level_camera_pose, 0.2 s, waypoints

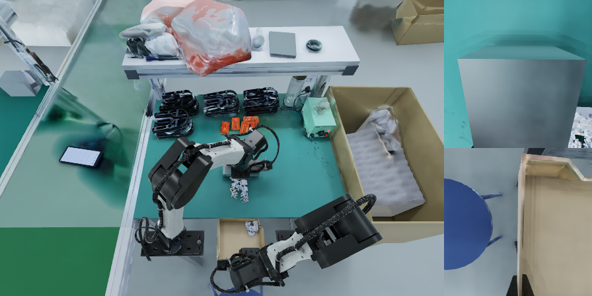R 55 902 57, -32 94 7, -1 -8 100, 2. L 59 819 387, 5 98 20, -1 21 -98, 45. Camera 844, -1 86 51, 100 2 0
R514726264468594507499492600002 L515705347505598520499521402045

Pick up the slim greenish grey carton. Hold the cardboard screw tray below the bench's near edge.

R514726264468595507499492600000 L512705339499598519500519402040
